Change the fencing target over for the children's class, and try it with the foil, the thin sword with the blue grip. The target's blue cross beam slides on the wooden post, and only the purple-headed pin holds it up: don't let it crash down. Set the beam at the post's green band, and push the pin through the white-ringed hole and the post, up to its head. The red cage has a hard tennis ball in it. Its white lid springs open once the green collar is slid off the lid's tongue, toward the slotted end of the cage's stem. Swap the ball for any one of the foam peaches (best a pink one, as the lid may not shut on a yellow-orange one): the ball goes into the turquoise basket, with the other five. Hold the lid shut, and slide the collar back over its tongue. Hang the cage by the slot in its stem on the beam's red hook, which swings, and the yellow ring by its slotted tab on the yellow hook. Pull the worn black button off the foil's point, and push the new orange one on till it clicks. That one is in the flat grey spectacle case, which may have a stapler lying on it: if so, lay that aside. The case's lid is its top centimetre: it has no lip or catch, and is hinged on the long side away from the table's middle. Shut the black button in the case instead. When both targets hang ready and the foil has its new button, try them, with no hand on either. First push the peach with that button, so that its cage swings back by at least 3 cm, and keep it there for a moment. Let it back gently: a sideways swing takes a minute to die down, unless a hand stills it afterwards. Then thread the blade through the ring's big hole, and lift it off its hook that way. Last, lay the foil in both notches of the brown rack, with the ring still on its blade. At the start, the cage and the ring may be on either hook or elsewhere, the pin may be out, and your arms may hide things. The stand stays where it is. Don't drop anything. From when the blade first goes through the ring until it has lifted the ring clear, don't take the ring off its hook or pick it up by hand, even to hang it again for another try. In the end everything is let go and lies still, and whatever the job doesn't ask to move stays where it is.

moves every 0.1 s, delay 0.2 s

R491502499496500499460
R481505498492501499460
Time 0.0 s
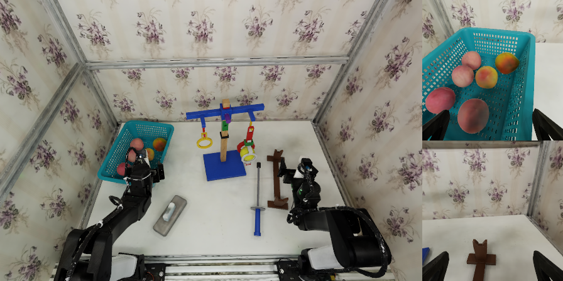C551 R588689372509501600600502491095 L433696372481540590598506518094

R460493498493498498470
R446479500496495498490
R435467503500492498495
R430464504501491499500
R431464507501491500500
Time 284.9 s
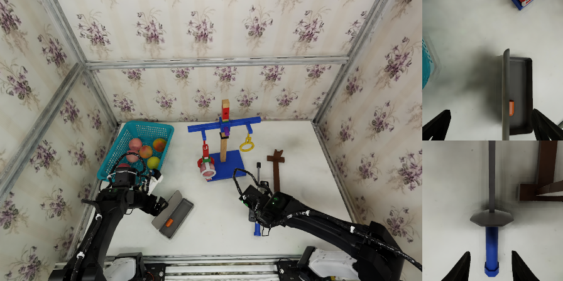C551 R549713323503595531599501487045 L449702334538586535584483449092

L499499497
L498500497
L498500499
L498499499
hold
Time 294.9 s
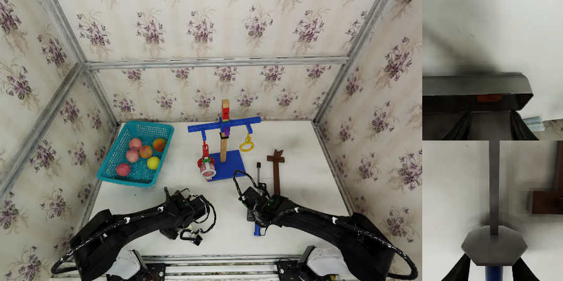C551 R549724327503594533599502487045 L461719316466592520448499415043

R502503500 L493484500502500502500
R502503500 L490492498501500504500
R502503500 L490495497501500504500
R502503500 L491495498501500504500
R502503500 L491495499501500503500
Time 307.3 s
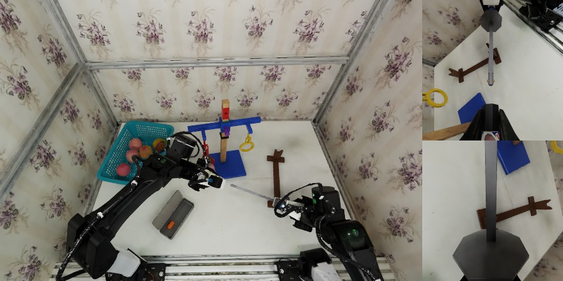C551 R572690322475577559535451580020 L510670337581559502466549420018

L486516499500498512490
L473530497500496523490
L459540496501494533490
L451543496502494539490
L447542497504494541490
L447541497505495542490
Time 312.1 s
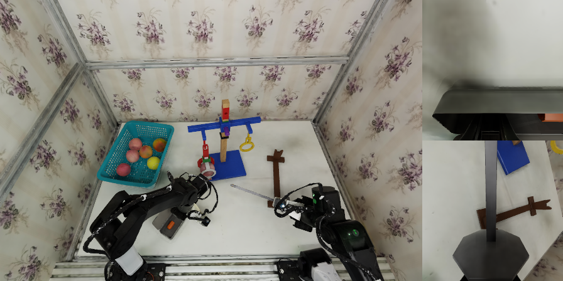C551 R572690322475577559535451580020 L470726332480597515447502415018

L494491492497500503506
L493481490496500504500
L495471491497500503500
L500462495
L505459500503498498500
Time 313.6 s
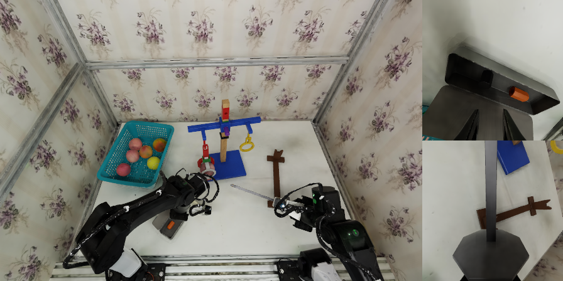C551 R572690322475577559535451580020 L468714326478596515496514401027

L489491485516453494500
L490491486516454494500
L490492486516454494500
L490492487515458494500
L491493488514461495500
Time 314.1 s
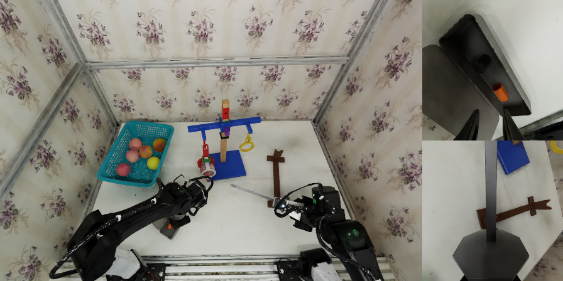C551 R572690322475577559535451580020 L465713320475596516548526416027

L493494491511471496500
L494495494509480498500
L495495497507488499500
L496494499506493500500
L497493500505496500500
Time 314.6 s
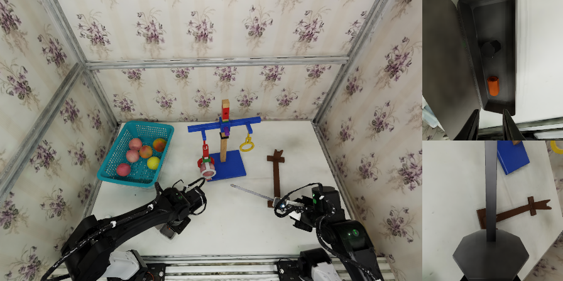C551 R572690322475577559535451580020 L463714316474595516576530443027

L497493501504498501500
L497493501504499501500
L497493501504499501500
L498493501504500501500
L498495500
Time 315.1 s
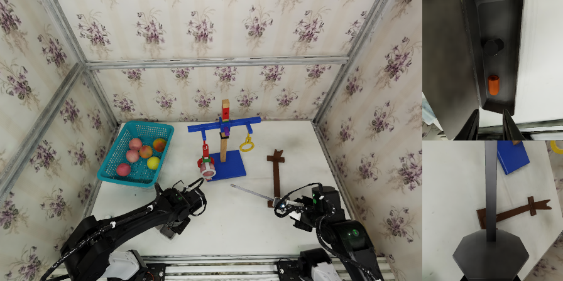C551 R572690322475577559535451580020 L462714316474595517578531447027

L499498500
hold
hold
hold
hold
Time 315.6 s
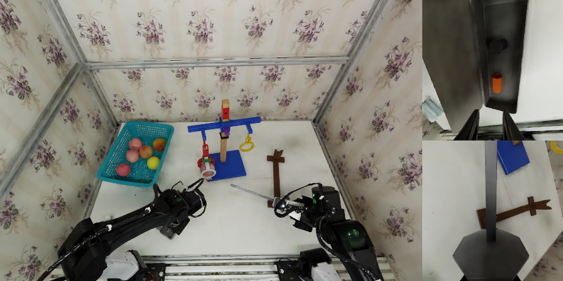C551 R572690322475577559535451580020 L462712316473594520578534448027

L504511505501500497500
L508522510503500495500
L506530509503500495500
L504533508502501497500
L501529508
L499525508500500499500
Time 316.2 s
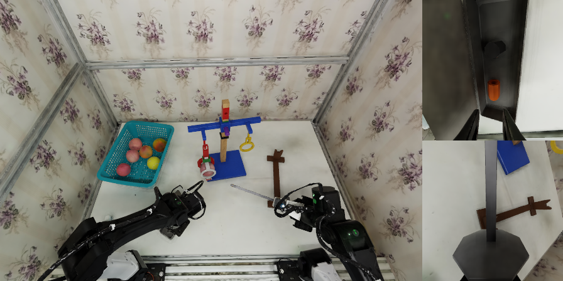C551 R572690322475577559535451580020 L462716316474594521579533448027

L497520507499500500500
L495518504498500501500
L496514503
L497509503
L500505503
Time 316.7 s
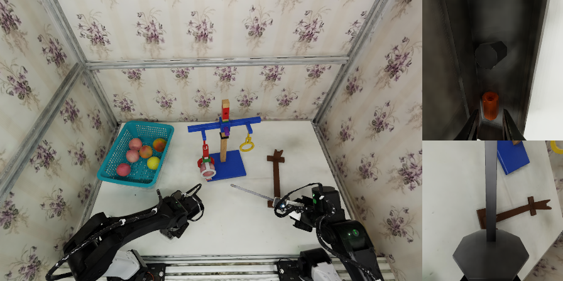C551 R572690322475577559535451580020 L460725317473594520579533449027

L501504503
L500504502
L500504502
L500504502
L500503501
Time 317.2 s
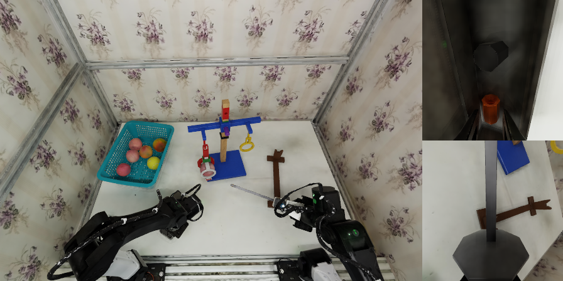C551 R572690322475577559535451580020 L459726317473594520579533448027

L500502500
hold
hold
hold
L500500499500500500483
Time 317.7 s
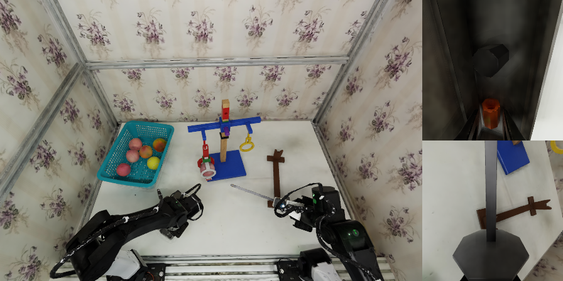C551 R572690322475577559535451580020 L459727317473594520578533448027

L500500499500500500483
L500500499500500499490
L500500499500500499491
L500500499500500500491
hold
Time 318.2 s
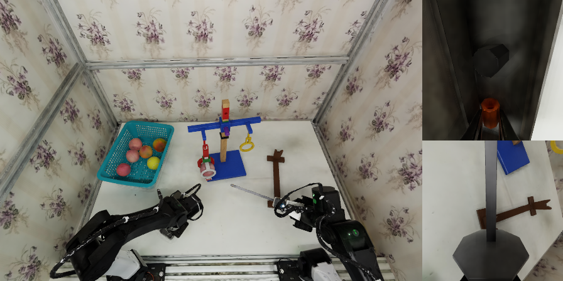C551 R572690322475577559535451580020 L459727317473594520578534448018

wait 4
R497505499494498498490 L493486494497500503490
R493509498489495496490 L487472488494500506490
R488515498481490493490 L490458494499502506490
R485520498476487491490 L498448506505504504490
R483522497472485490490 L511450517515513506490
R481521496471483489490 L518455522522521510490
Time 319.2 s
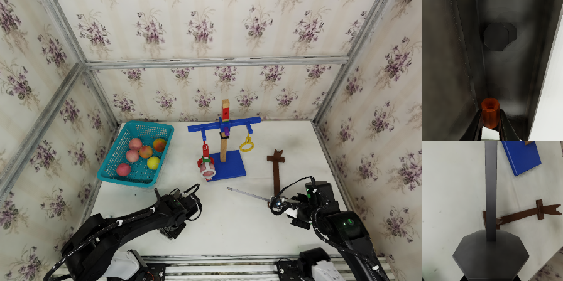C551 R569691322474584548528459587020 L457721315470594517577535447018

R482518496473483490490 L525461521525528513490
R484517495475484491490 L528462522528530513490
R488513493480488493490 L533461524530531511490
R491511492483490495490 L539460524531532510490
R496507490488493497490 L542462523531531509490
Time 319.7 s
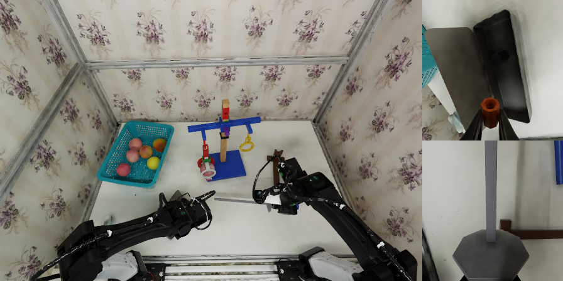C551 R560698327480597514507487599020 L465710319470584546554554435018

R500505488491496498490 L543464521530531509490
R502504486493497499490 L541468517528530509490
R502504485493498499490 L541469514527528509490
R502504486493498499490 L540474510521522507490
R502504486493498499490 L539479507516516505490
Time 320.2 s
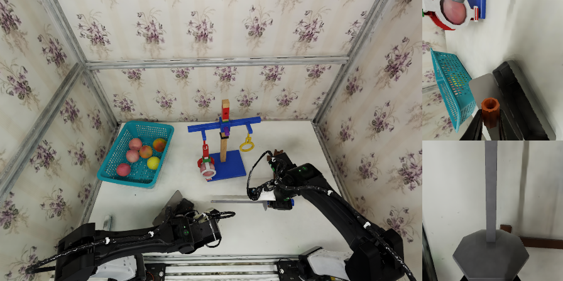C551 R558700329482598507502493600020 L479702323488563577517577439018

R503504486493498499490 L537484506510509503490
R502504487493498499490 L536490504506504502490
R501503490495498500490 L529489504505501499490
R500503493496499500490 L521485504505500496490
R500502496 L512485504505499495490
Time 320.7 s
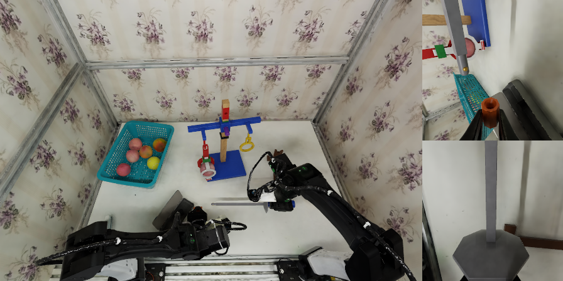C551 R558700326483598504500496600020 L490701324497554584497584445018

R500502498 L510485504505499495490
L510485504505499495490
L510485504505499495490
L509487503504499496490
L507492502503499497490
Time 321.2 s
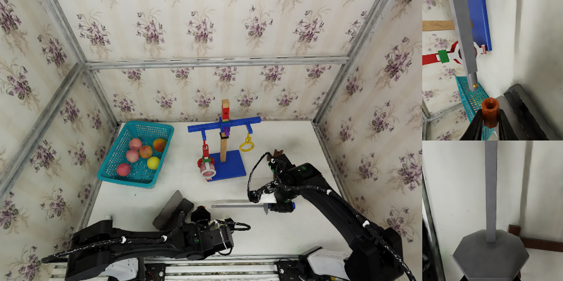C551 R558700325483599501500499600020 L492700324498553585498585447018

L503497501
hold
hold
hold
hold
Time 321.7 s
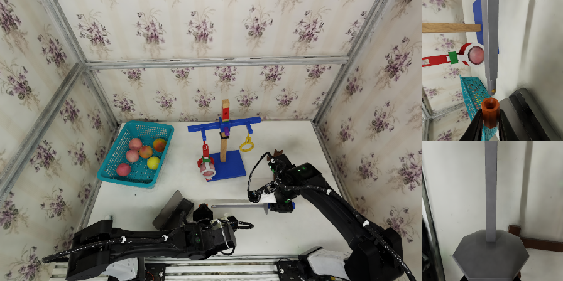C551 R558700325483598501500499600020 L494697325499550586501586450018

L504502500499501501490
L508502500500502502490
L508502500500502502490
L506500500
L502498501
L501498501
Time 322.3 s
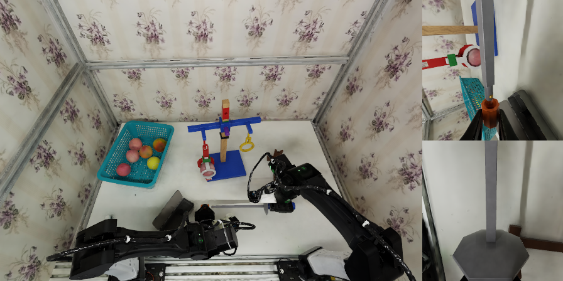C551 R558701325483599501500499600020 L496698325499550586500586450018

L501498500
hold
hold
hold
hold
